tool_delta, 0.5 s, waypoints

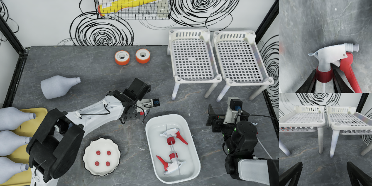R 316 737 360, 1 28 96, 100 -1 0, 90. L -29 816 403, 3 89 45, 16 44 -89, 31. Camera 845, 0 87 50, 100 0 0

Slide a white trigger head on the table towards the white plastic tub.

L496509500510497482494
